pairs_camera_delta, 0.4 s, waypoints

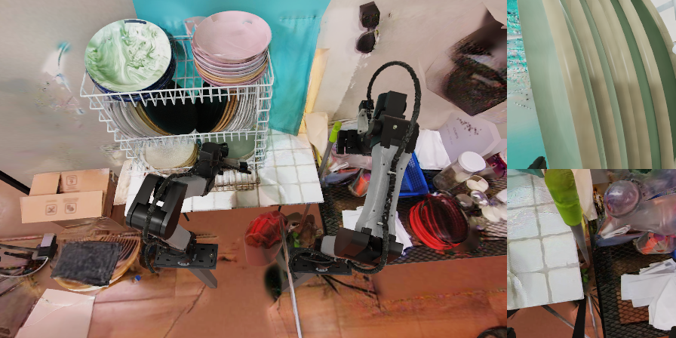R 298 -66 785, 1 3 100, 100 6 -1, 93. L -114 -66 1030, 22 -46 86, -18 85 50, 57. Camera 947, 2 -49 -87

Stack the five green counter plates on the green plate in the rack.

L: position x=-13 y=+53 z=-51 rotation rx=-1.3 ry=+2.2 rz=+3.2 grip=+1
